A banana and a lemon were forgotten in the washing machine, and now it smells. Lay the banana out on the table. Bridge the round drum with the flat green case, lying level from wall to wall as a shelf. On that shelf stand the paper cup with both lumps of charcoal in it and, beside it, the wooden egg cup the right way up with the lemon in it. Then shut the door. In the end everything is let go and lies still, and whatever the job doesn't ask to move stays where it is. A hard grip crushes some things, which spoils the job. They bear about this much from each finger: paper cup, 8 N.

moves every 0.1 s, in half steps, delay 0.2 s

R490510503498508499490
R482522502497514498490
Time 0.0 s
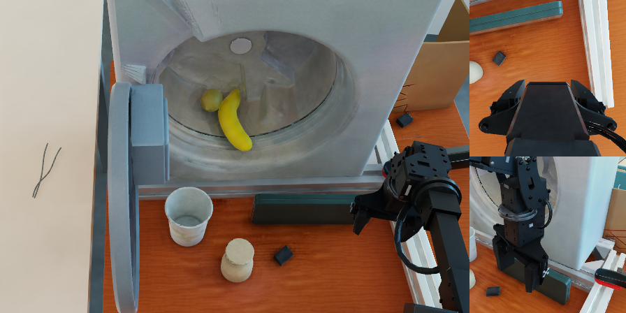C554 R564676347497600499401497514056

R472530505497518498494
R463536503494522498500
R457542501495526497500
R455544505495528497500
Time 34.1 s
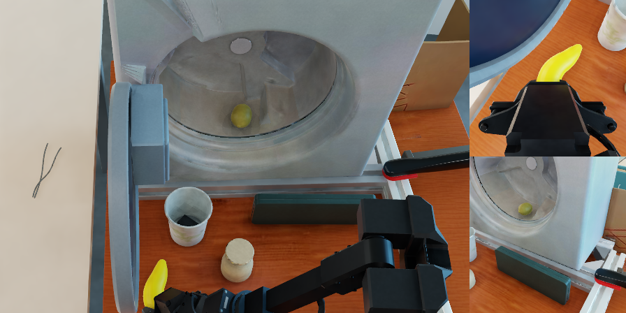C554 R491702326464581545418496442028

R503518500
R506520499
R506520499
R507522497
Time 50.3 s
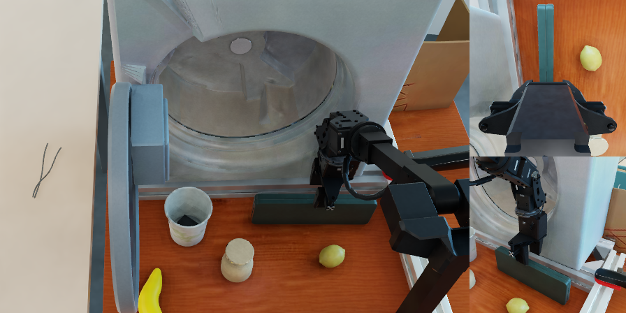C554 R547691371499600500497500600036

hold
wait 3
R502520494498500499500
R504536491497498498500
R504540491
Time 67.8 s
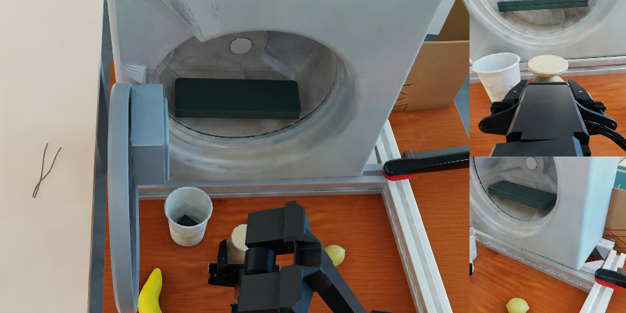C554 R519697350495521598400492497049

R498482516496500539490
R500482514496502539490
R500480514496502539490
R497480515495500538490
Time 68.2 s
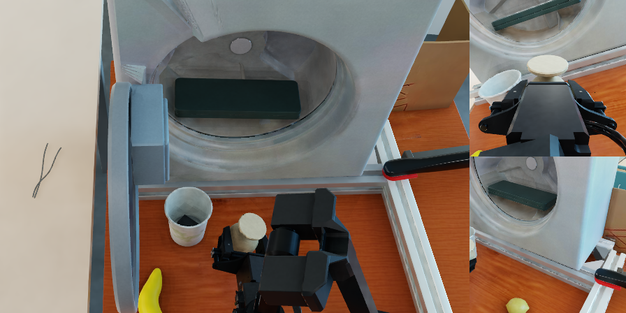C554 R519694353491522597405468498049

R497480518496500539490
R496480517496502539490
R496482517495502538490
R489480519496500539490
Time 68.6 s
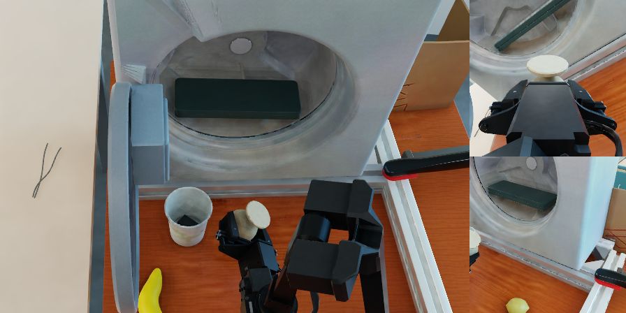C554 R518690356485521597418443500049

R488478521498500540490
R485478521498500540490
R485478521498500540490
R487478522498500540490
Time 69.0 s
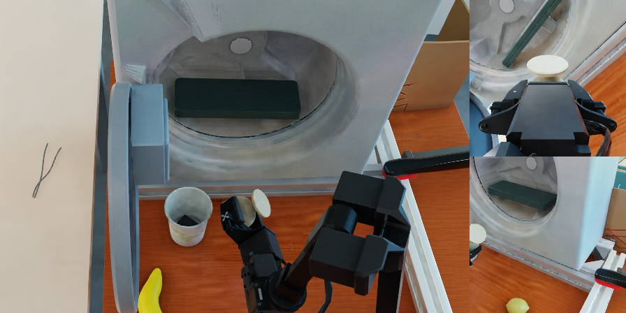C554 R517686359480519596436423502049

R487476522498498540490
R485476524496500539490
R485474524496500539490
R485474524498498540490
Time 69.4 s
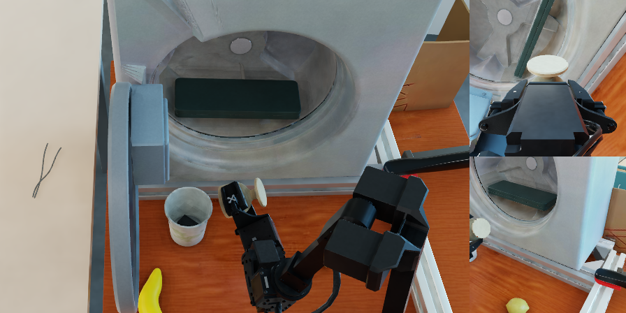C554 R515683363476516596460409505049

R487474525497500542490
R486474527496500539490
R484472526498498540490
R487472525498498540490
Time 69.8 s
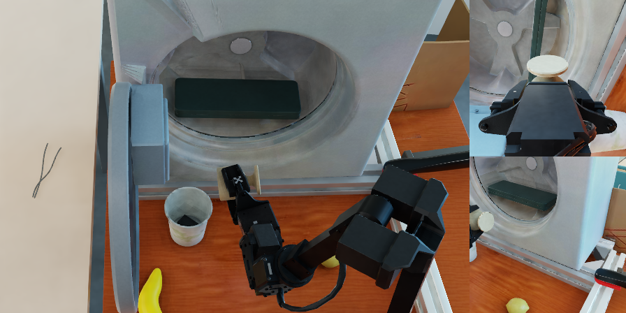C554 R513678367472512595487401508049

R489472526498498538490
R487470528496498539490
R487470528496498539490
R489468529498498540490
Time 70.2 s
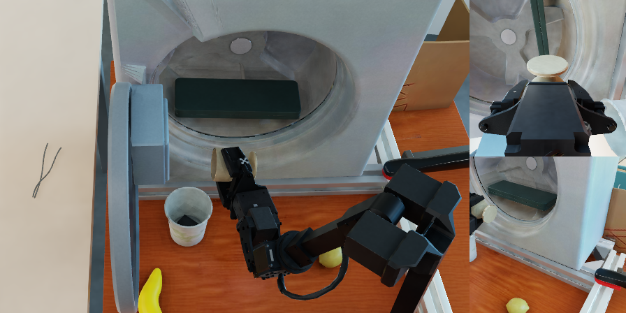C554 R510674372469506595515402511049

R490470527498498538490
R492470529498500538490
R490470527496498539490
R492472529496496539490
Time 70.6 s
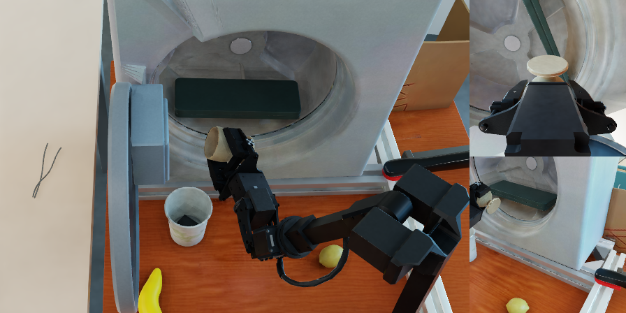C554 R509669377467501594541410515049

R493474530498498538490
R492476531496498536490
R490480532494496535490
R492480531496498536490
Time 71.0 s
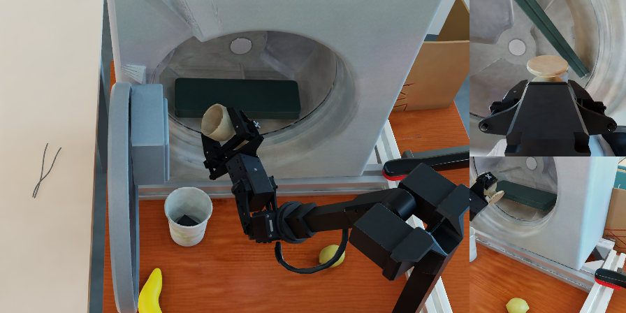C554 R508663382467494594564426518049

R494480533496498536490
R492482531496496536490
R494484535495496538490
R494488535495496538490
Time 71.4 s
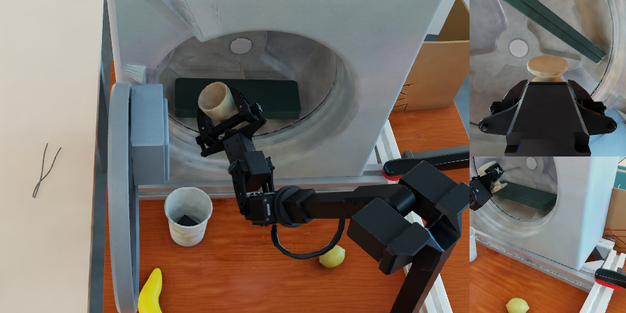C554 R507658388468488594582447521049

R494492535494498535490
R494494535494498535490
R494496535497496535490
R495498524499498522490
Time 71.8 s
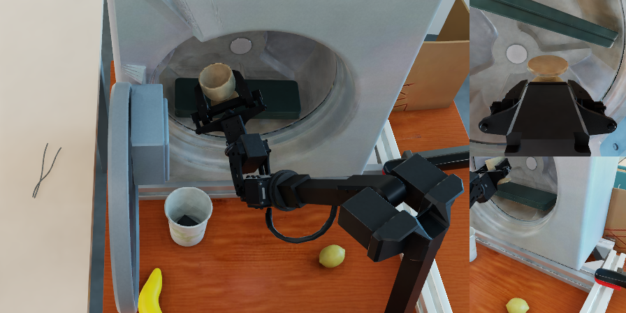C554 R507655394470483594593473525049

R495502521498498516490
R493502520499498519490
R495504521500498517490
R496504517501498513490
